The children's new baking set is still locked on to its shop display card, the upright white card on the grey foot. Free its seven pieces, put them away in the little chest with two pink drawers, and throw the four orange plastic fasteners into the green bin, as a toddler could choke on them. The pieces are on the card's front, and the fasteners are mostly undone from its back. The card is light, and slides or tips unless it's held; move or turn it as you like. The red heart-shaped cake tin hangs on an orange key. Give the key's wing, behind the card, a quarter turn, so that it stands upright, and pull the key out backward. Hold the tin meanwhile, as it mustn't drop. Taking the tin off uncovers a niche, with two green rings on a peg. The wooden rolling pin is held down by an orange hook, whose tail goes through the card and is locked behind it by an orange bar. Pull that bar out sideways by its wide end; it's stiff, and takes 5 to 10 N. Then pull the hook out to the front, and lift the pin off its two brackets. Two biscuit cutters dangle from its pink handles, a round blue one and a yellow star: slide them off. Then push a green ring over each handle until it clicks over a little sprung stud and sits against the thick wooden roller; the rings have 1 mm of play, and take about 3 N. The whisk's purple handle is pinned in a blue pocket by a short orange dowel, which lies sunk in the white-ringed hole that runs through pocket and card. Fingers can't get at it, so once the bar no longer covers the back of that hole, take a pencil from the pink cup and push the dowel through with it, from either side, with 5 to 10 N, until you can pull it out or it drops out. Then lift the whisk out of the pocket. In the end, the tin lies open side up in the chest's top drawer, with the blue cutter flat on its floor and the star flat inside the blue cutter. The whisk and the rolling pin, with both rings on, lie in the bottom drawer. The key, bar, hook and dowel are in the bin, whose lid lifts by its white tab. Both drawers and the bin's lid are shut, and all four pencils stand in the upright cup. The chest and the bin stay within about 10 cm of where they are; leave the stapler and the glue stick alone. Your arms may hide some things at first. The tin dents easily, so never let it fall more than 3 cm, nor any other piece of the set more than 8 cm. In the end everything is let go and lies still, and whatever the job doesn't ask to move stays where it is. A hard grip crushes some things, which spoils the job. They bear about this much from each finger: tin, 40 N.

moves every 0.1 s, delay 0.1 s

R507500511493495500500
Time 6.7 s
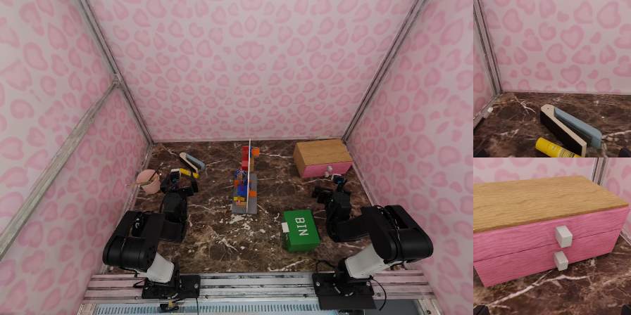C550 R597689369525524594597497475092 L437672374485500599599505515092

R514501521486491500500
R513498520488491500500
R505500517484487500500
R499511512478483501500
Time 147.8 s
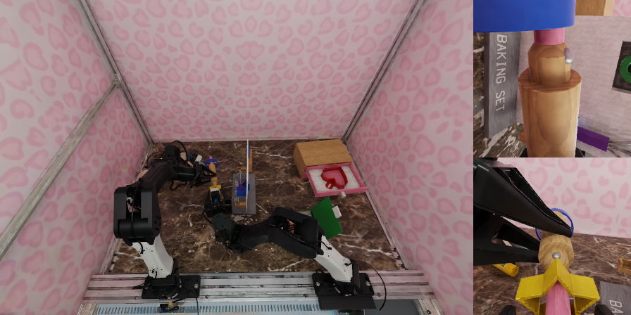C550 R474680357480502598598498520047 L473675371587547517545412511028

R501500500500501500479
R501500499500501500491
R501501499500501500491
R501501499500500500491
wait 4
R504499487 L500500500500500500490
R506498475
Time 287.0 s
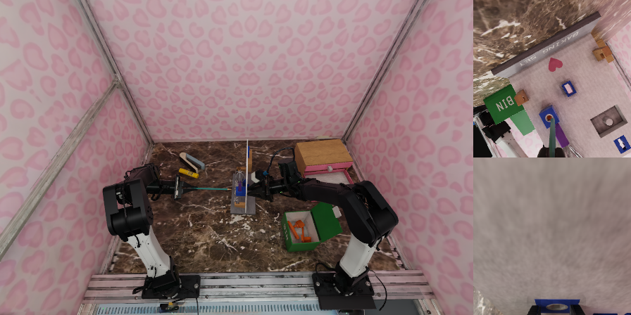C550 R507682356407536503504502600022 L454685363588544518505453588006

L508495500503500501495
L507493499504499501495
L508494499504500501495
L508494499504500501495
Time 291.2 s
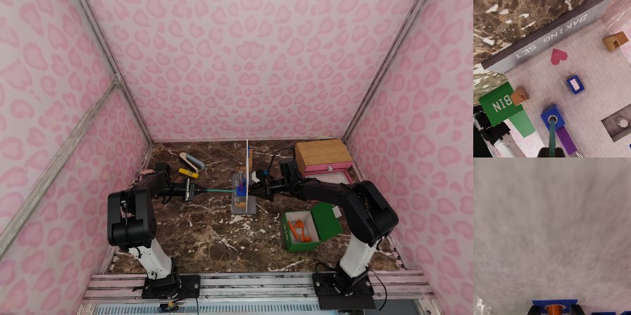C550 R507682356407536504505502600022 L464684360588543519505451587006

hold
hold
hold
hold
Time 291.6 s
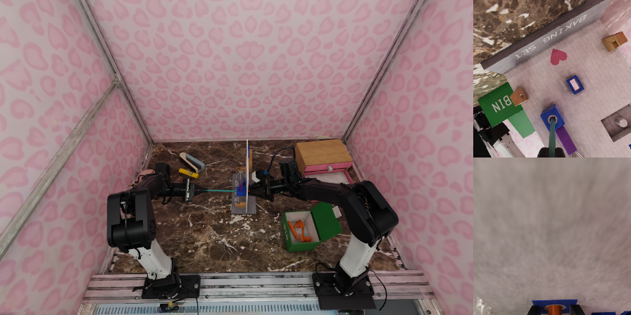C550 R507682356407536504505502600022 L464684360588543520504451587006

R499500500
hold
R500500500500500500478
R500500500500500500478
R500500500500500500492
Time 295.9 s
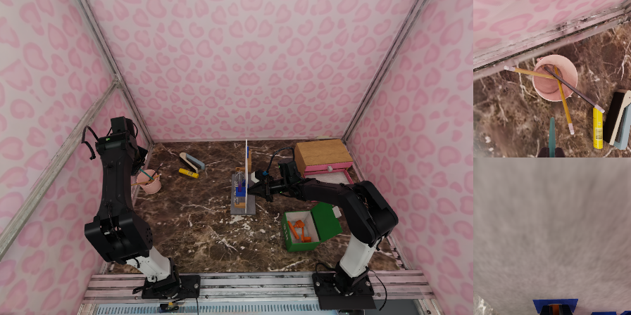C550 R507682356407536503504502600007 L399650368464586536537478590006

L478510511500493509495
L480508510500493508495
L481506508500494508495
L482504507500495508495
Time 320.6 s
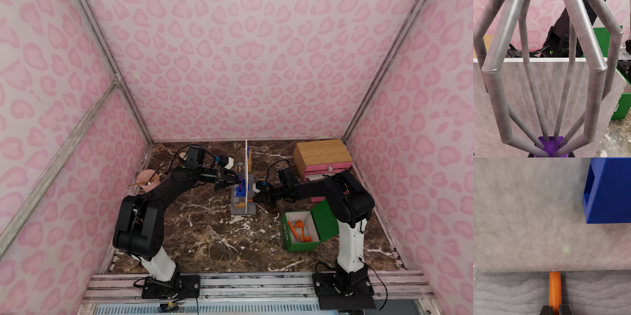C550 R514708360414551502503501600007 L500660356598521496496498400017

R510460502 L476487501
R513452492502499495493 L481491498
R513445487506497492493 L491499494
R513441479510495489493 L498505492497502499490
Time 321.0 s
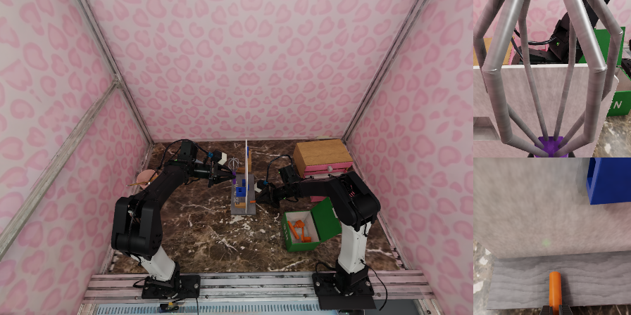C550 R518706357419558500505508600007 L494655359598522499499501400017

R515443476511495487493 L499505494497501499490
R511454477509495490493 L500504495
R513459476507495490493 L500504495
R517459477507495489493 L500504495
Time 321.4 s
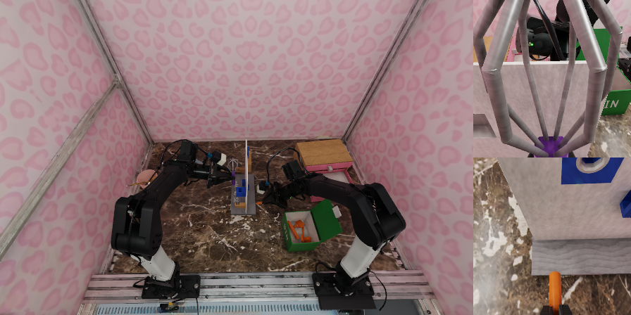C550 R524696350430571501503503600007 L494656358597522498498500400017

R517457478508495490493 L500503497
R519454477508495490493
R523456476507495490493
R524460476506496490493
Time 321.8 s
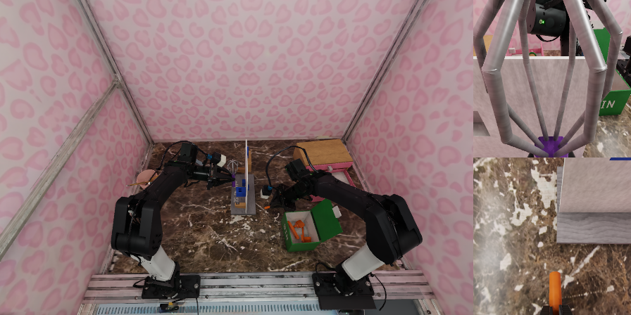C550 R532690342443582500501501600007 L494657357598521497497498400017

R527464474505496489493
R529467473504496489493
R526470476504496490493
R528474476504497489493
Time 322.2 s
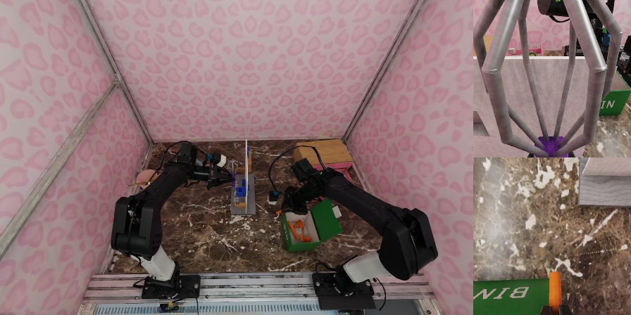C550 R542684335458591498498501600007 L494657357598521497497498400017

R530477476504497488493
R527478478504497490493
R527484478504497490493
R527491479503496490493
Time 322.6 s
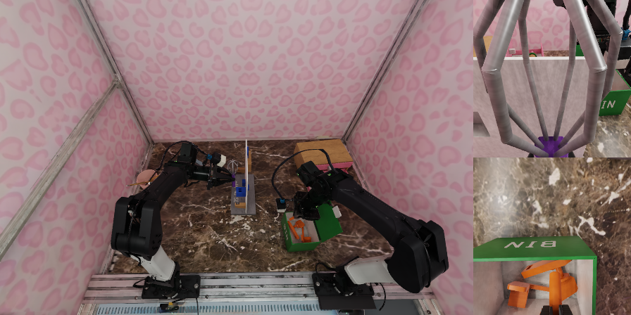C550 R552682327475597496497503600007 L494657357598521497497498400017

R518492485504497494493
R510503489503497498493
R502510495504498502493
R497513498505498504493
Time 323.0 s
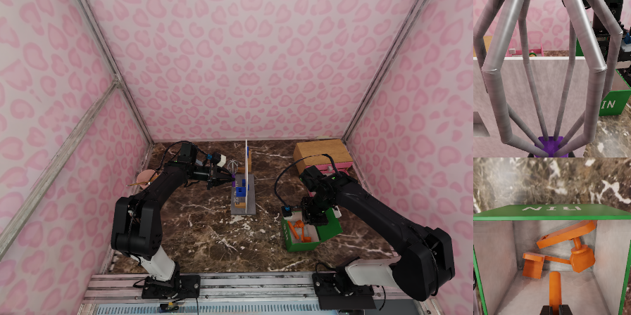C550 R560684322487599493495506600007 L494657357598521497497498400017

R493510504507499507493
R489505509509499509493
R488502509509499509493
R488499510509499509493
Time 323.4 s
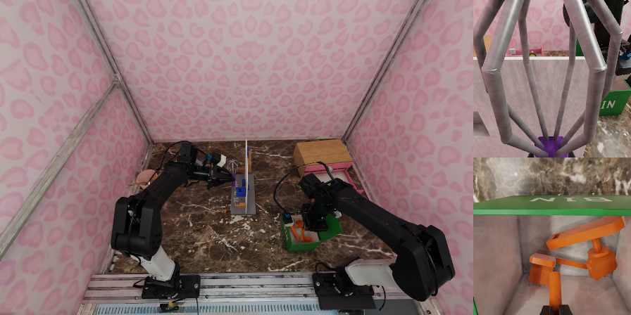C550 R562692320490599491495509600007 L494657357598521497497498400017

R488498510508499509493
R488498509508499509493
R488498508507499509493
R488499508507500508493
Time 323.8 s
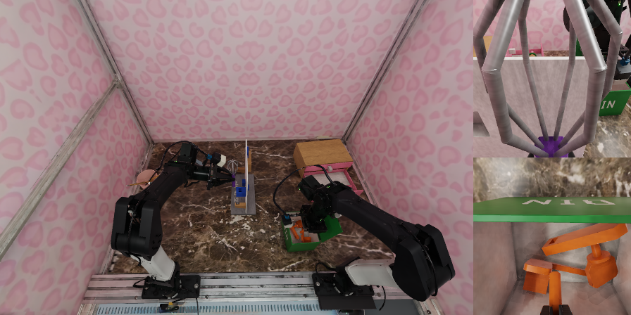C550 R561695320490599492495507600007 L494657357598521497497498400017

R488495508507500508516
R488493508506500508516
R488491508506500508513
R488491507506500508500
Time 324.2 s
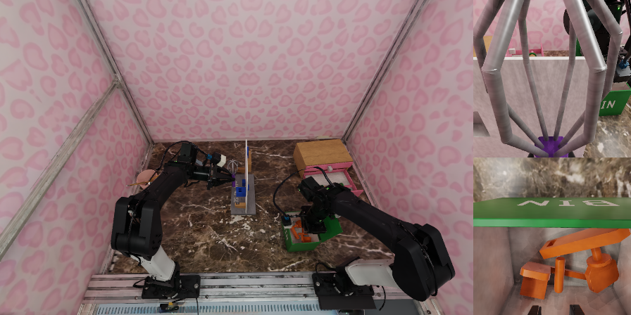C550 R561696320489599493495506600022 L494657357598521497497498400017

R488491507506500508500
R489491506505500508500
R489491505505500508500
R491493503503500506500
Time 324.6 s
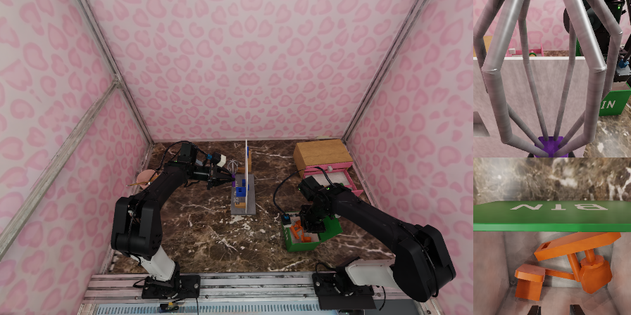C550 R560695322487599496494503600022 L494657357598521497497498400017

R494495502502500504500
R496498500
R498499500
hold
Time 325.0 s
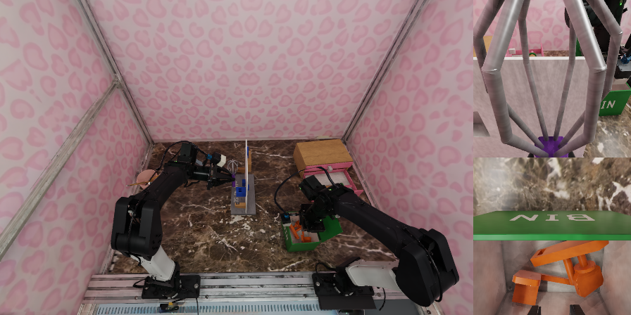C550 R559694322483599498494501600022 L494657357598521497497498400017

hold
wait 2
R502477500
R503455500
R505445500501506501500
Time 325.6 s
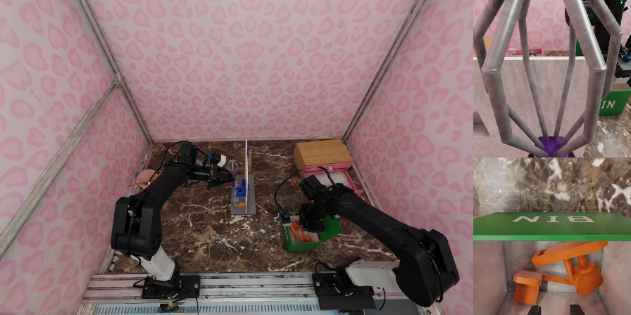C550 R558691323482598499494500600022 L494657357598521497497498400017

R509450496501511502500
R515466487499518502500
R517474485499523503500
R515475486501525505518
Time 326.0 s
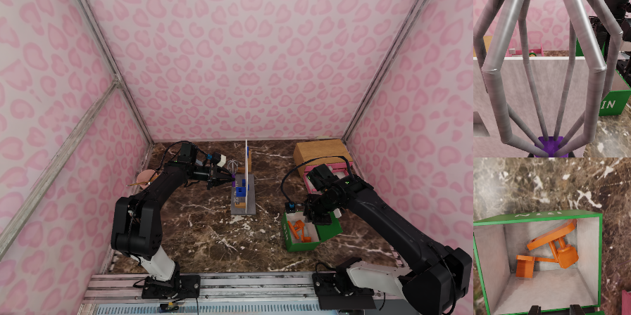C550 R559676323478597507503493600022 L494657357598521497497498400017

R513473488503527506518
R512473488503528507510
R512473488503528508500
R513476488503529508500
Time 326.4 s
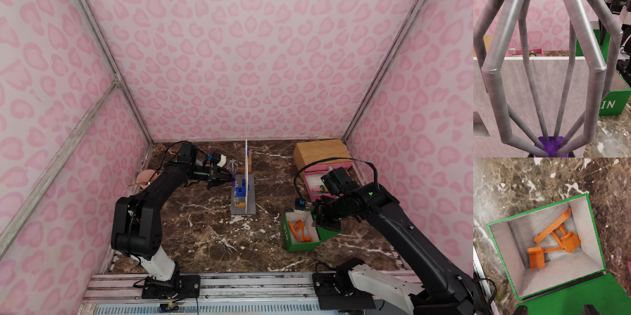C550 R562667319474595518527489596039 L494657357598521497497498400017

R514477488503529508500
R514480489502529508500
R516482491502530507500
R517485493503530507500
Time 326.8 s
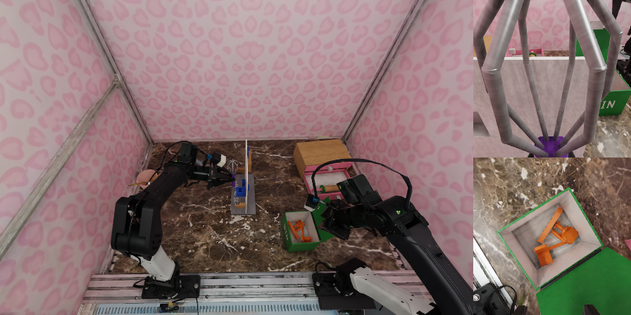C550 R565660314470591529551489586039 L494657357598521497497498400017

R518486495503531506500
R519488498504531506500
R520490501503531506500
R520492504504531506500
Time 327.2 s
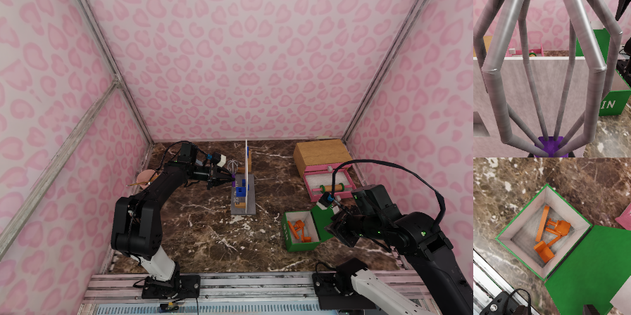C550 R569656310472587541573491568039 L494657357598521497497498400017

R520493506505531506500
R520495509505531505500
R521496511506532505500
R519498514506530505500
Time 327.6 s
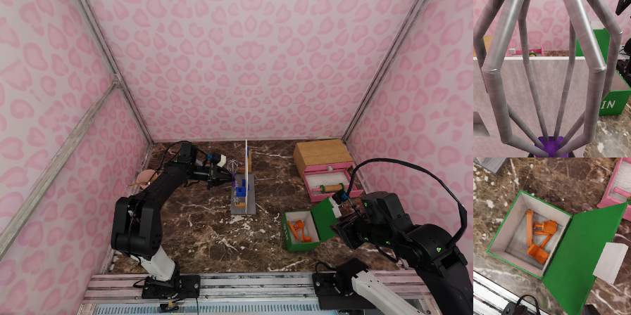C550 R574654310478584550588496547039 L494657357598521497497498400017

R518498516507528504500
R516497518507525503500
R514496518507521503500
R513495518508520502500
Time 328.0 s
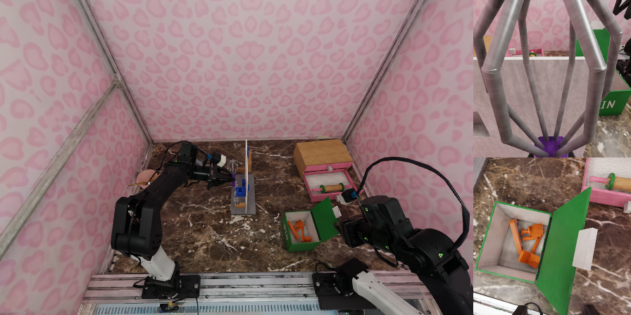C550 R578655311486582556597499526039 L494657357598521497497498400017

R512495518508519502500
R513495518508519502500
R510495515507514501500
R508495513507510500500
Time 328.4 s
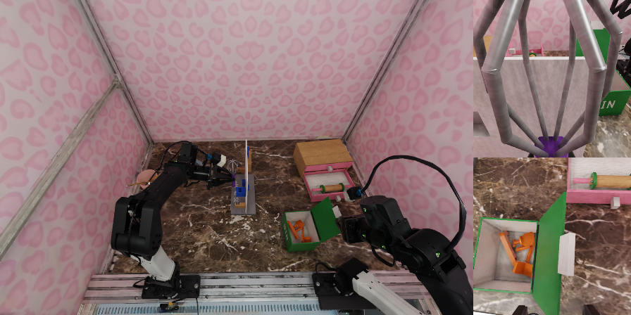C550 R580655313492580559599501512039 L494657357598521497497498400017

R506494511506507500500
R505495511505506499500
R505495510505505499500
R504495510505505499500
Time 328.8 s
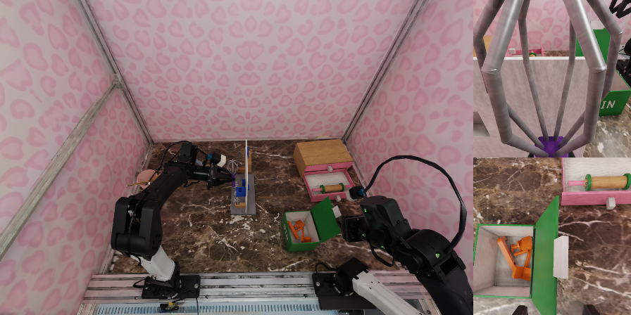C550 R581654314493579561600502508039 L494657357598521497497498400017

R504496509504504499500
R502498506502503499500
R501499503
hold
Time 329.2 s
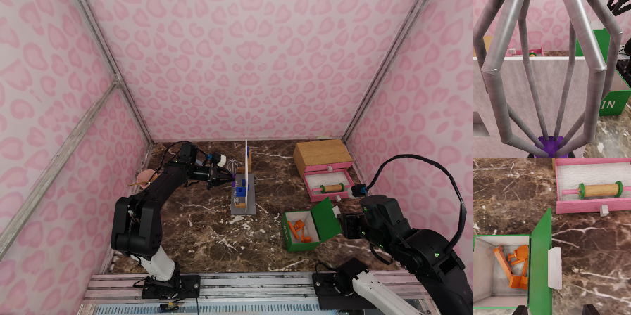C550 R582653316496576564600501505039 L494657357598521497497498400017

hold
hold
hold
hold
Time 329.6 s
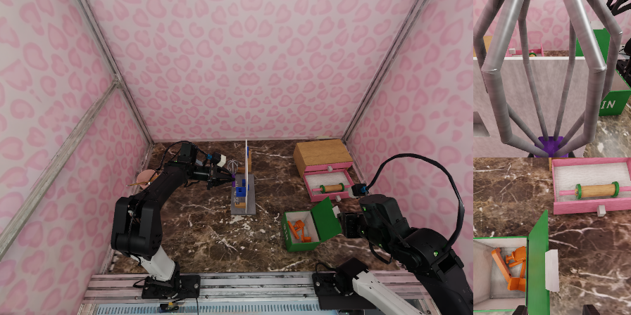C550 R582653316497577564600501503039 L494657357598521497497498400017

hold
hold
R499510506
R498519514
R496526519500498500486
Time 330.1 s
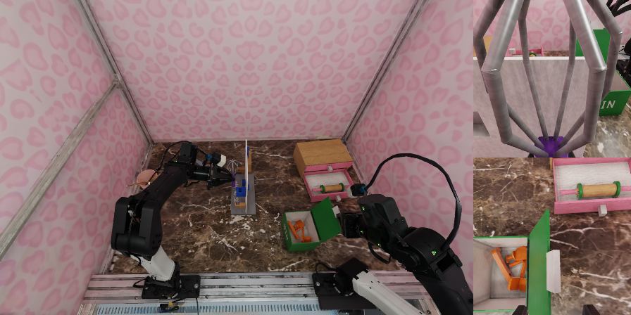C550 R582655317498577563600500503039 L494657357598521497497498400017

R492523522502496501486
R476512517504494500492
R462502512505494499500
R454497507506495492500
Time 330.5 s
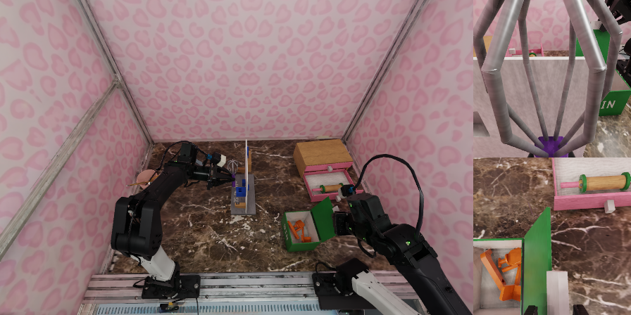C550 R578664321497579561600498507026 L494657357598521497497498400017

R461496506508502487500
R481492507509508490500
R486491506510510489500
R485491505510508487500
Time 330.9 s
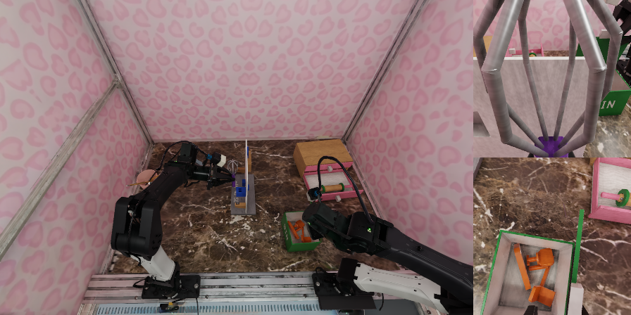C550 R562667322501579562597484519026 L494657357598521497497498400017

R486491502508504489500
R484500504506503486512
R484506503505502484512
R487501502504501487507
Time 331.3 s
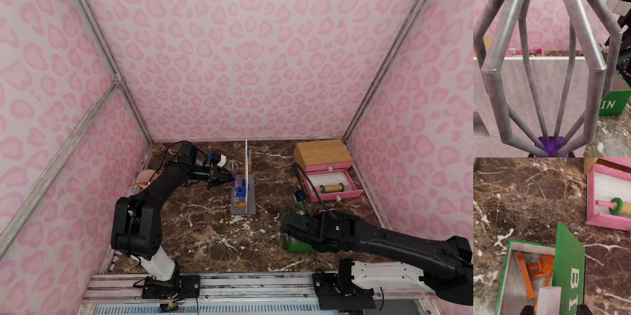C550 R554668322512575565594471517034 L494657357598521497497498400017

R488511503503500485512
R491517504503500484512
R494513503502499486506
R495520503501499485511
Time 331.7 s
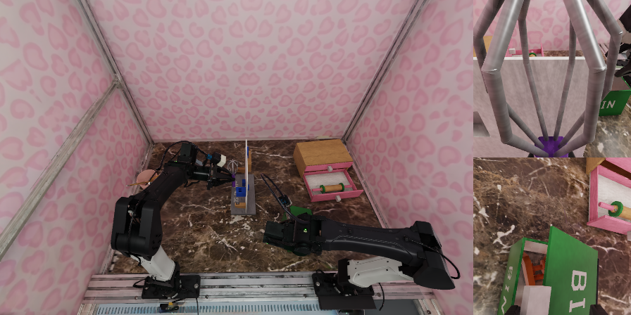C550 R548675322522572566588456518049 L494657357598521497497498400017

R498524504500498484511
R500519504501498486507
R504526504499498484506
R508524504499498484506
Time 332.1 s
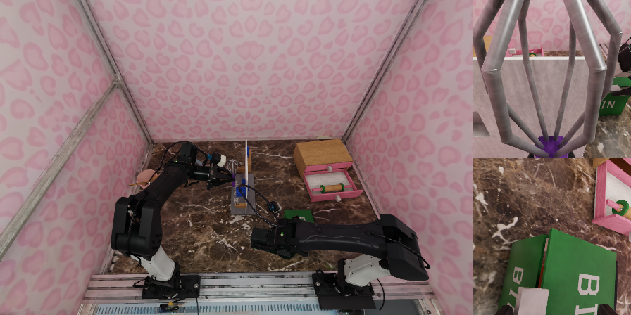C550 R545683322531570565581446520061 L494657357598521497497498400017

R508523504499497484500
R501501490499498488500
R492477477500498492500
R493471479501499495500
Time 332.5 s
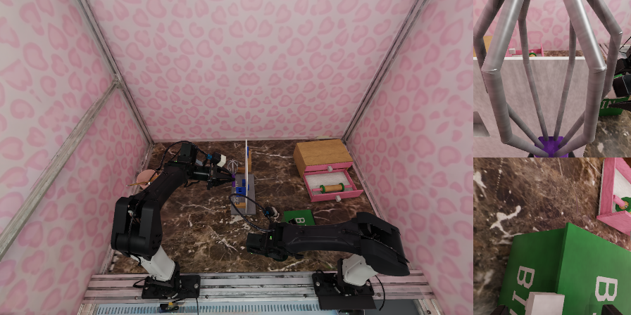C550 R544690321536568564575438523065 L494657357598521497497498400017

R503479487500501495500
R518491496499504492500
R518495498498503491500
R515495499498502492500
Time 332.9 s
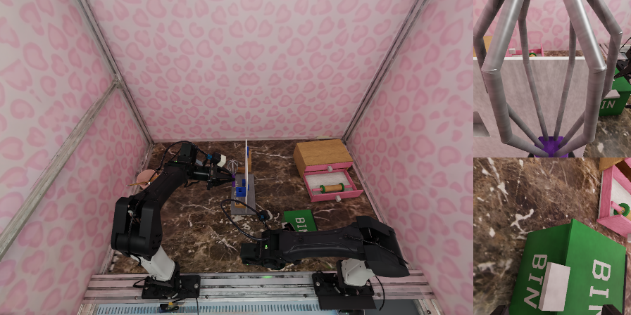C550 R539685317533567566576439524065 L494657357598521497497498400017

R514496499498502493500
R512496499499502494500
R509497500499501495500
R505498500499501497500
